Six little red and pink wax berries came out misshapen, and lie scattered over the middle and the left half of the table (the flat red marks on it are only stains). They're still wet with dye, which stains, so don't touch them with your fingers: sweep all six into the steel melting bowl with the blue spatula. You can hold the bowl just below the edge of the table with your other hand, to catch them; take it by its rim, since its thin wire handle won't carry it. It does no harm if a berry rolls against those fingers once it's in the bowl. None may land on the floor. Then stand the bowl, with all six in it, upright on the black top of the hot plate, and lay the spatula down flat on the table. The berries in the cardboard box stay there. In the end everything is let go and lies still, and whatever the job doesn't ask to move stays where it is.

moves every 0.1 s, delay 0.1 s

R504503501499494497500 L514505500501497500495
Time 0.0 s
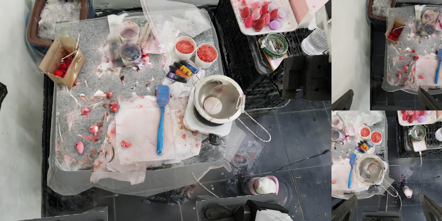C573 R566592301494589546600503509092 L428590290495588547599499512092

R508505501498488493500 L528509500501495499495
R509506502498487493500 L530507499502494499500
R509505502498485492492 L529504498503490499493
R509504501499484492492 L531505499504487500493
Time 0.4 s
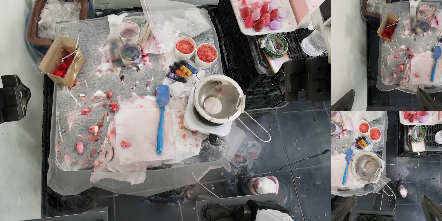C573 R568593301494590543598498517091 L437594290496589546599498511086

R509504501499483491494 L535508499504486500500
R506502501500487494500 L521504499504487500500
R506503501499487494493 L519504499504485499493
R508504501498486493493 L524504500505486499493
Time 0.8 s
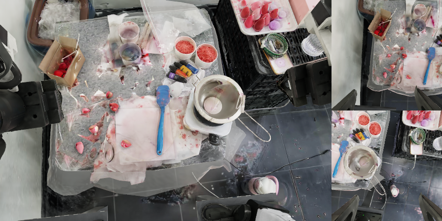C573 R570595302495591541595491531085 L449598290493588546598499517080

R510506502498484492500 L533507500505486499500
R507503502499488494500 L520504501504487499500
R507502501500487493494 L520505503504486500493
R509503502499486492494 L526508504504486500493
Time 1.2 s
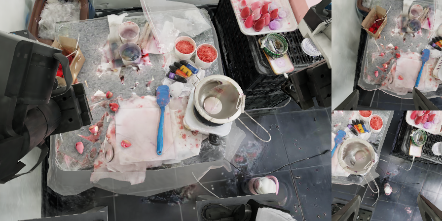C573 R572597302496592538589486543081 L460601289490588547597498525074

R511505502498485491495 L535511503504487500500
R509504502499488493500 L522508503504488499500
R510503501499488493493 L521507504505487499493
R511504501499487492494 L526507504505487499493
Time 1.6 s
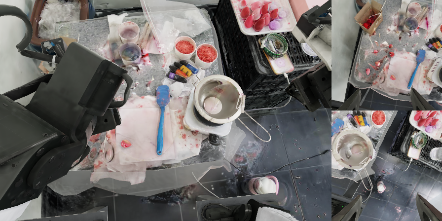C573 R575598303497593536582481555076 L470604289486587547595498532068

R512505502498485491500 L536510504505487499500
R509505502498488493500 L525505505505489499500
R510505502499488493493 L525500506507488498493
R511505502499487492493 L530497506508488498493
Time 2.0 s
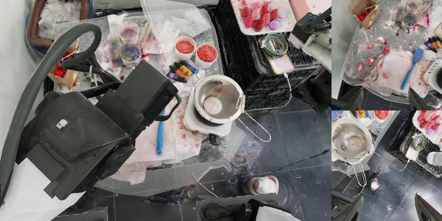C573 R577599303499594534572477565072 L480611289481587545592500539062

R513506503498485491500 L539500506507488498500
R510506502498488493500 L527499506506490498500
R510507502498487493494 L527499506507490497493
R511506502498486492494 L531498505507490497493
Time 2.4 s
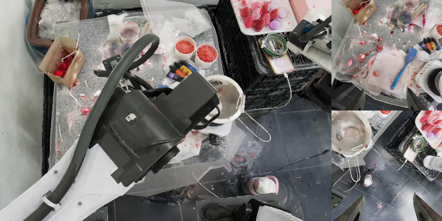C573 R580600304501594533561473575067 L491614289477586546588498547054

R512508502498485491500 L541502505507489497500
R510507502498489493500 L529501505506491497500
R510507501498488493493 L529502506507491497494
R512508501497486492493 L533500506507491497494
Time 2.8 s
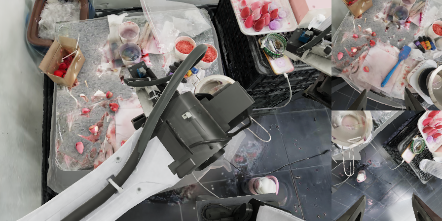C573 R582602304503595532550470582064 L501617289474585545585497553050

R513509502497485491500 L540504505507491497500
R514510502497483490493 L541511505506492498500
R515510502497481489493 L539512506506492498500
R513509501496483490500 L533509506506494497500
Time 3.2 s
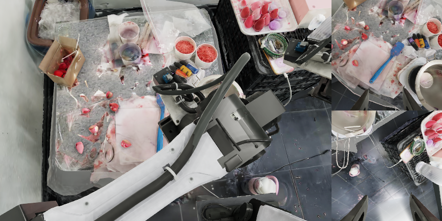C573 R585604305506595532534468588058 L513621290472584546581496558046

R512509501496483490494 L529510507505495497500
R512509501497485491494 L526509507505497498500
R512508500497486491500 L525509506504498498500
R510507500497489493500 L520507504503499499500
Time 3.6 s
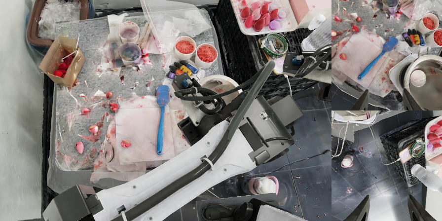C573 R588606306510595531515468594053 L522628291471584546579494562046

R507505499498492495500 L518505504504499499500
R506504499498496497500 L516503504504499499500
R505503499 L514503503503500499500
R504502500 L512502503503500500500
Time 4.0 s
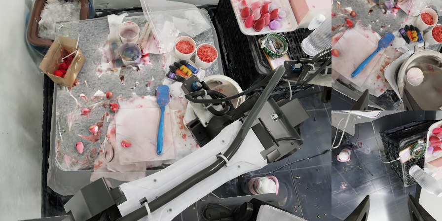C573 R589606306511595530508469595053 L526630292471584546578493562046

R504502500 L512501503503500500500
R504502500 L513501503503500499500
R503501499 L512502503503500499500
R503501500 L510501503503500500500
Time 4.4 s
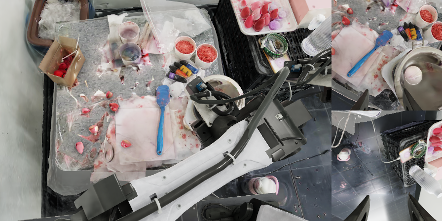C573 R589607306512595530507469595053 L528633293471584546578494562046

R503501500 L509499502503500499500
R503501500 L507498502503500500500
R503501500 L506497501503500500500
R503501500 L506497501
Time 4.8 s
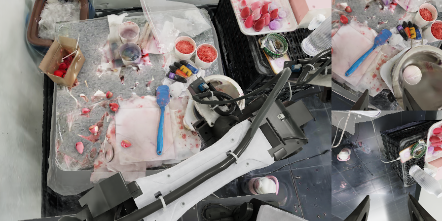C573 R589607306512595530507469595053 L529633293471584546578493562046

R503501500 L505497501
R503500500 L505497502503500499500
R502500500 L505497502503500499500
L505497502
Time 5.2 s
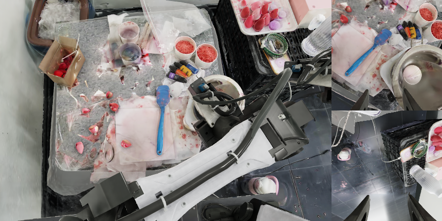C573 R590607306512595529507470595053 L529633293470584546578493563046

L505497502
L505497502
L505497502
L505497502
L505497502
L505497502
L505497502
L505497501
L504498501
L502499501
hold
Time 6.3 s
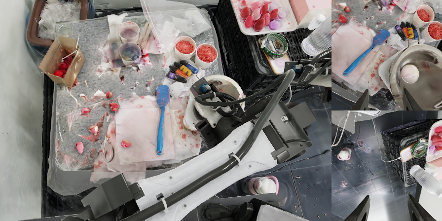C573 R590607306512595529507470595053 L530633293471583547578492562046

hold
L501502503
L501505504
L500506504
L499508505
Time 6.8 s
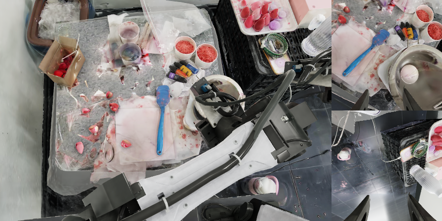C573 R590607306512595529507470595053 L531633293471583548578491562046

L498509505
L496510505
L495512505499500503500
L494513505498501504500
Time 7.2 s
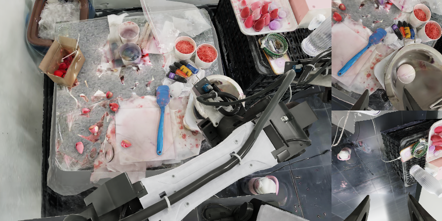C573 R590607306512595529507470595053 L533634294473583549577488562046

L493514505498501504500
L492515505498501504500
L490515506498500504500
L489514506498500505500
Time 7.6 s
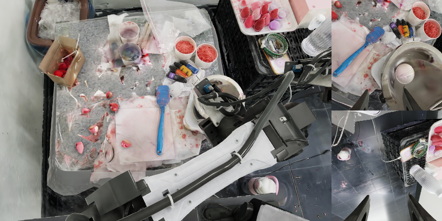C573 R590607306512595529507470595053 L534636295474583550578488561046

L489514508498500505500
L489515508497500504500
L489515508497500504500
L488515507497500504500
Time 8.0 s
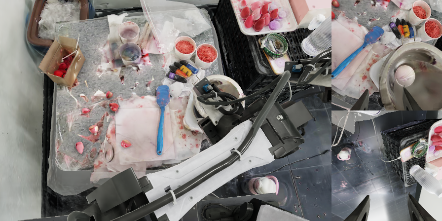C573 R590607306512595529507470595053 L534638296474583550578488562046

L488516507497500504500
L488515506497500504500
L489512504497500504500
L489510503497500504500
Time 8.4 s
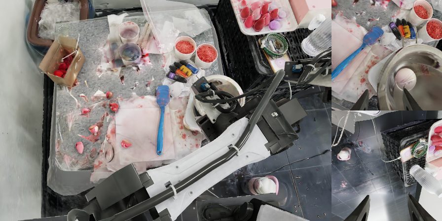C573 R590607306512595529507470595053 L533640298473583550578488562046

L490510502497501504500
L490510502497501504500
L490509502497500504500
L490508502498500504500
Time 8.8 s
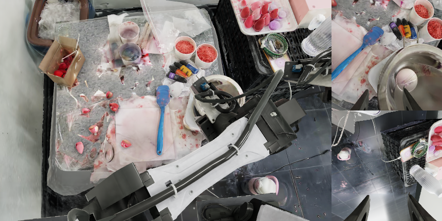C573 R590607306512595529507470595053 L533641298473583550578489561046

L490507503498500503500
L490507503498500503500
L490507502498500503500
L490506502498500503500
L490505502498500503500
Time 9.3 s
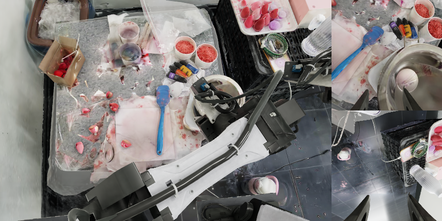C573 R590607306512595529507470595053 L533641298473583549578489561046

L491505503498500503500
L491505503498500503500
L491505503498500503500
L491505503498500503500
L491505503498500503500
L491505502498500503500
L494504501
L497502500
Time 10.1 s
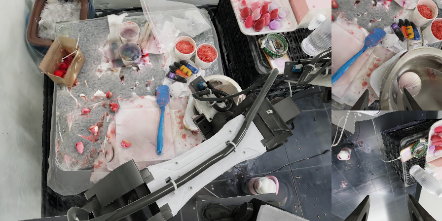C573 R590607306512595529507470595053 L531642299471583549578491562046

hold
hold
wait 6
L500500499500500500460
L500500499500500500460
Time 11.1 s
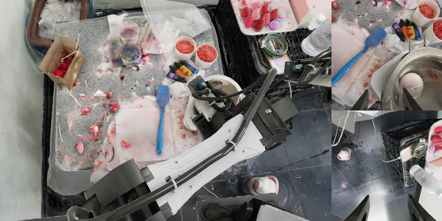C573 R590607306512595529507470595053 L531643299471583548578492561023

L500500499500500500478
L500500499500500500482
L500500499500500500482
L500500499500500500482
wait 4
L494490498
L488480498499501500490
L475476497499503499490
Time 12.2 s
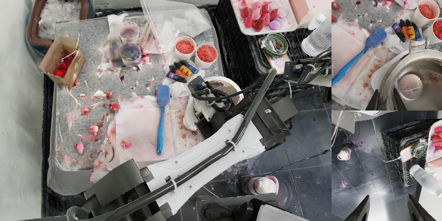C573 R590607306512595529507470595053 L530642298470582548579492561019

L465472498500505498490
L461469500500506496490
L461470501502506496490
L462472501502507496490
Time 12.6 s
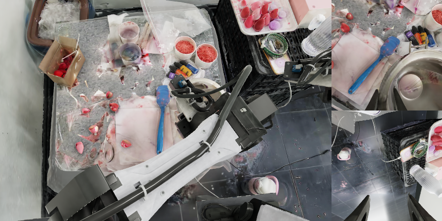C573 R590607306512595529507470595053 L516639297470584546581496559019

L461476500502507498490
L475479501502506498490
L474481501503506498490
L471484502503506497490
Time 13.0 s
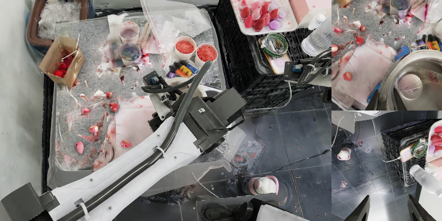C573 R590607306512595529507470595053 L505637296472584547583497555019

L462483501503506498490
L473481503503505498490
L474482502503506498490
L471486502503506498490
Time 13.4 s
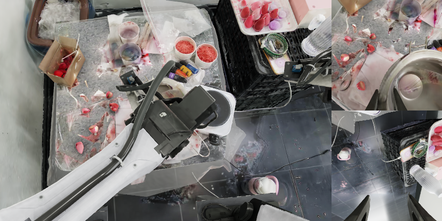C573 R590607306512595529507470595053 L492637296473584548586498551019

L462486501503506499490
L473484502504505499490
L474485502503506499490
L471487502503507499490
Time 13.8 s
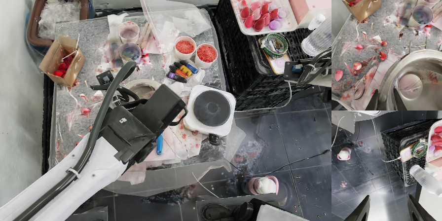C573 R590607306512595529507470595053 L480637295474583549587499548019

L462488502503507499490
L474486502503506499490
L475486502503507499490
L473488503503508499490
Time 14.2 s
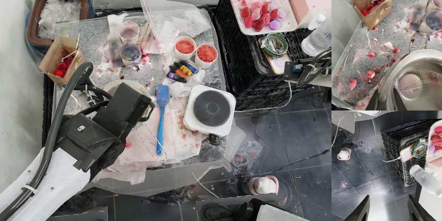C573 R590607306512595529507470595053 L468637295475583550589500546019

L464489502503508499490
L476487503503508499490
R490503497500495499500 L477488502503509500490
R481507495500491498500 L474489503503509499490
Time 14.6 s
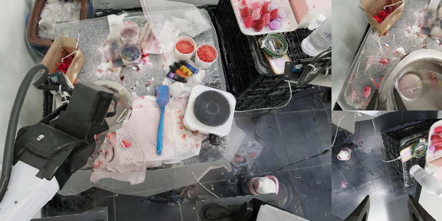C573 R590607306512595529507470595053 L457637295475583550590500544019

R473510491499487497500 L465489502503509500490
R475506491499488497500 L477488504504509499490
R475505491499487496500 L479489504504510500490
R472508490499486496500 L476489504504510499490
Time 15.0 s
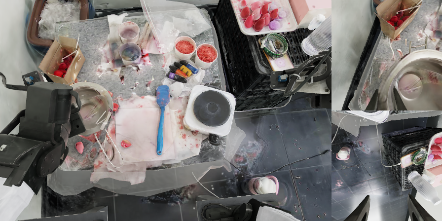C573 R584610305511595530496470595053 L444637294477583551592501540019

R467511489498483495500 L467489503504510500490
R475508490499487496500 L479487505504510500490
R476508490499487496500 L480488506504511500490
R473509490499486496500 L476488507505512499490
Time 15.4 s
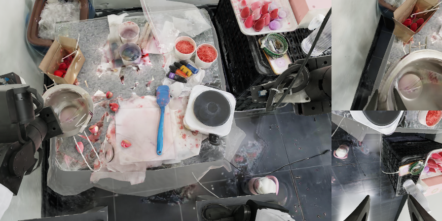C573 R576612303510595530482472594053 L433638293477583550592503538019

R468511488499484495500 L467488506506511500490
R476508490499488496500 L480489506505511500490
R477508489499487496500 L482494507505512502490
R474510489499486495500 L478500508505512502490
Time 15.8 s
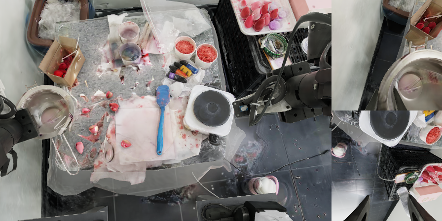C573 R567615301509595531467474591053 L421637293478582553594503534019

R468512488499483495500 L469503507505511504490
R478509490499488496500 L482500507504510502490
R479509490499488496500 L485504508505510504490
R475510489499486495500 L481509509507510506490
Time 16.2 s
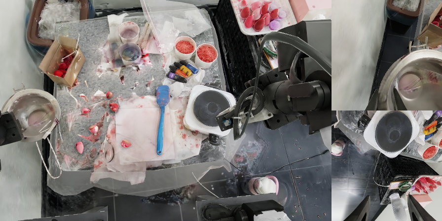C573 R559618299508595531454476585053 L411641292477581554595506531019

R469512487499484495500 L475515506506509507490
R468513487499483494500 L476520504505509508490
R469513487499483494500 L477521506506509508490
R471513487499484494500 L480520506505509508490
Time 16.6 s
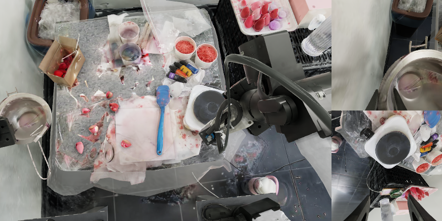C573 R547622296507595531436480574053 L400651292471575559595515527019

R470514487498483494500 L489526505504508505490
R467515486498482493500 L496529506504507503490
R471516488498484494500 L501526505503506500490
R471518488497484493500 L502527504503505499490
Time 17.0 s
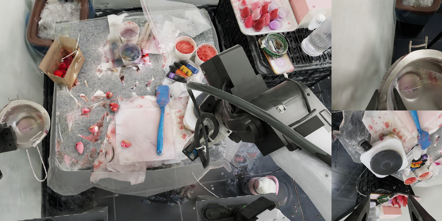C573 R537624294505595532424483563053 L396661292469574560595519524019

R469518487497483493500 L501527507504504500490
R472517488497483493500 L502525507503503499490
R471518487498483493500 L505528503502503497490
R469521487498481493500 L504528503504503498490
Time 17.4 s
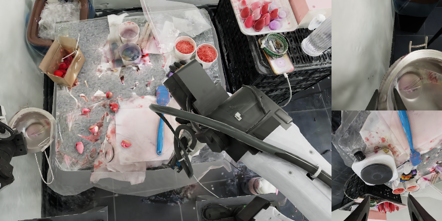C573 R526628291504595531413488548053 L397673291470574560595520523019

R473521487498483493500 L504524503504503497490
R476526487497484492500 L513516494501503493490
R476530488498484493500 L518504490501503491490
R480529488498485493500 L516496493503502493490
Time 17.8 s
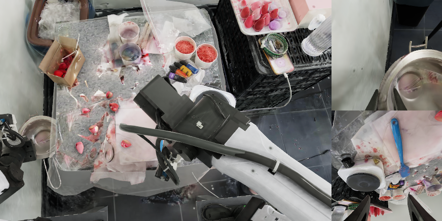C573 R514635289502595531405492531053 L401685285475578557596515523019

R487531489498488493500 L515491495505502493490
R491530491498490494500 L513487497506502493490
R494530491498492495500 L513487497506501493490
R498524491498493495500 L509487503506502495490
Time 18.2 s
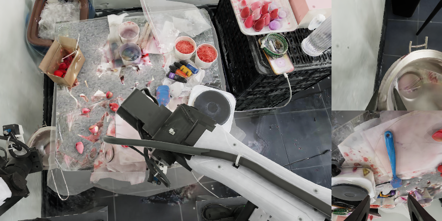C573 R509643288502595531403495523053 L406686279480582554597508523019

R499521492499494496500 L507487505507502496490
R499519492499495496500 L505488505507501496490
R500518491498495496500 L506488505506501496490
R501517492498496496500 L505489506506501496490
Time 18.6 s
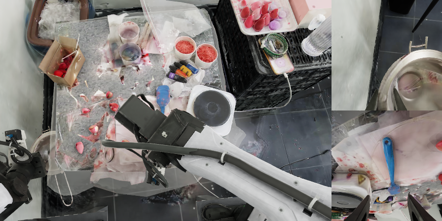C573 R508649288503595530402497519052 L410686275484584552597504523019

R500515492499496496500 L503488508507501497490
R500515492499496496500 L503488507507501497490
R500515492499496496500 L503489507506501497490
R502514492499496497500 L502489508506501497490
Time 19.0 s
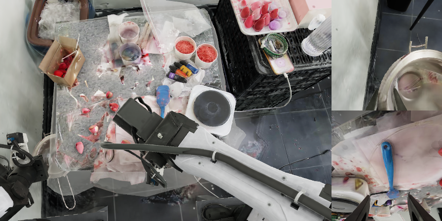C573 R507652288503595530402497517052 L412686272487585552597501524019

R503511492498496497500 L500488511507501498490
R503508492498497496500 L499488512507501499490
R502507492499497497500 L498488513507502499490
R502506493499497497500 L498489513507501499490
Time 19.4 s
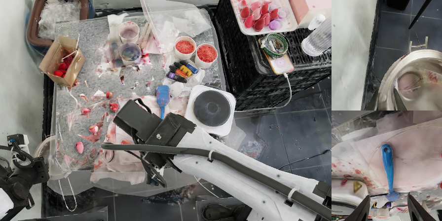C573 R507653288503595530401498516052 L413686272488585551597500524019

R502505493499497497500 L497488513507501499490
R502505493499497498500 L497488513508501499490
R502505493499498498500 L497488514508501500490
R502505493499498498500 L497488514507502500490
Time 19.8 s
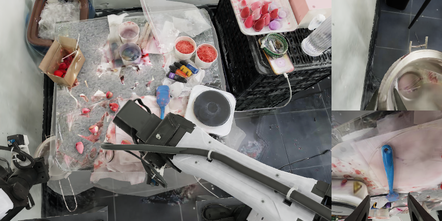C573 R507653288503595530401498516052 L413686271488585551597499524019

R502505493499498498500 L497489514507502500490
R502505493499498498500 L497488514507502500490
R502505493499498498500 L497488514507502500490
R502505493499498498500 L497489514507502500490
R502504494499498498500 L496488514507502500490
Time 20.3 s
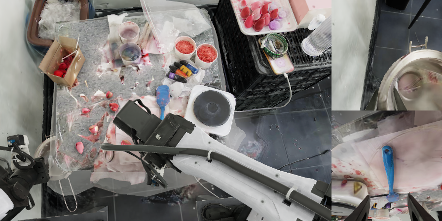C573 R507653287503595530401499516052 L413686271488585551597499524019

R501502496 L497488514507502500490
R501501498 L497488514507502500490
R501501498 L496488514507502500490
R501501498 L496488514507502500490
R501501498 L496488514507502500490
R501501498 L496488515508501500490
R501501498 L496488515508501500490
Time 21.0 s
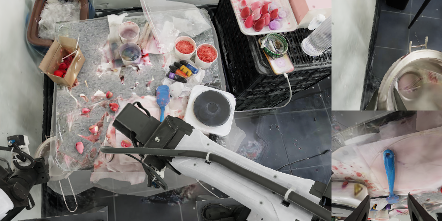C573 R507654286504596529401499514052 L413686272488585552597499524019

R502501499 L496490513506501500490
R502501499 L496490512506501500490
L495490512506501500490
L495491512505501500490
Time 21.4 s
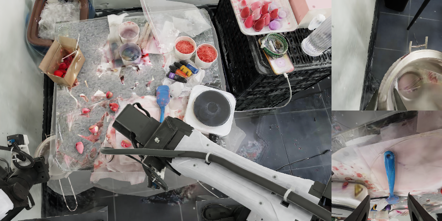C573 R507654286504596529401500514052 L414685272489584553597498523019

L495491511505501501490
L495491512505501501490
L495490512505501501490
L495490512505501501490
R500503501 L495491512505501501490
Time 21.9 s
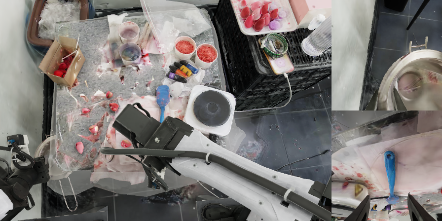C573 R507654286504596529401500514052 L414685272489584553597498523019

R500506502 L495491512505501501490
R500507502 L495491511505501501490
R500508503 L495491511505501501490
R500509503 L495492511505501501490
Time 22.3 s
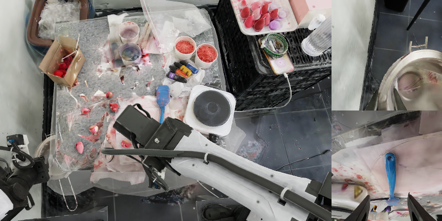C573 R507656286504596529401500514052 L414685272489584553597498523019

R501508503 L495492511505501501490
R501508503 L495492511505501501490
R501508504 L495492511505501501490
R501508504 L495492511505501501490
